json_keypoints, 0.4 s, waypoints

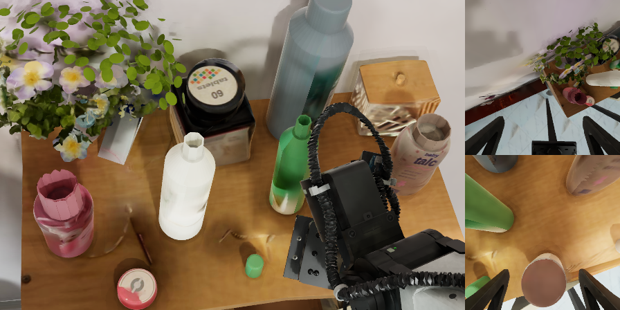R 337 -72 45, 49 5 -87, 10 -100 -1, 82. L 275 355 323, 48 1 -87, 1 -100 0, 94. Camera -9 13 759, 51 9 -85, 29 -95 8
{"right": {"points": [277.9, -78.5, 149.2, 332.0, -21.1, 45.3, 341.9, -123.0, 44.5]}, "left": {"points": [216.6, 354.6, 428.1, 275.0, 298.3, 322.9, 274.4, 412.3, 323.3]}}

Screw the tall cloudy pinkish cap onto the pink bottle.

{"right": {"points": [277.9, -78.5, 149.2, 334.0, -41.6, 45.1, 339.9, -102.5, 44.7]}, "left": {"points": [222.5, 352.3, 426.6, 303.1, 288.8, 346.1, 305.4, 389.9, 333.2]}}
